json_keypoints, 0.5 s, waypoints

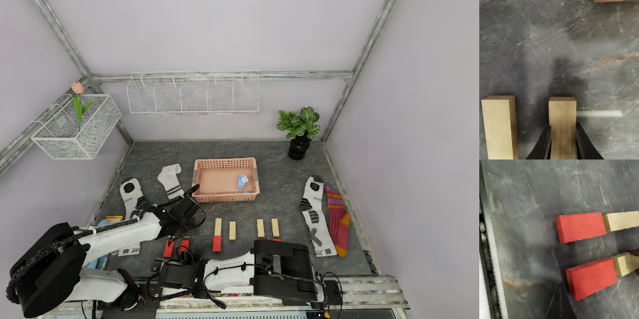R 99 148 19, 42 48 -77, 91 -23 36, 0. L 228 150 16, 30 -1 -95, -1 -100 0, 23. Camera -50 -63 790, 64 -1 -77, -2 -100 0
{"right": {"points": [48.5, 90.6, 111.3, 90.0, 150.7, 15.6, 108.1, 146.2, 22.7]}, "left": {"points": [191.9, 150.9, 130.5, 227.8, 128.3, 16.1, 228.3, 171.8, 16.0]}}

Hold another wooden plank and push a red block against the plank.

{"right": {"points": [65.8, 89.8, 110.8, 107.2, 149.8, 14.9, 125.3, 145.3, 22.0]}, "left": {"points": [191.9, 150.9, 130.7, 228.0, 140.0, 16.4, 228.2, 160.0, 16.3]}}
